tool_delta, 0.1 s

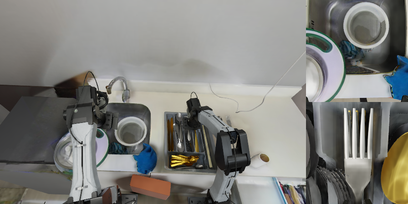R 245 825 464, 0 98 22, 100 0 -2, 17. L -193 584 350, 2 90 43, 100 -1 -3, 92. Camera 877, 2 78 63, 100 -3 0

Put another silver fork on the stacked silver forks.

R501498497500501499483 L500500500500500500500
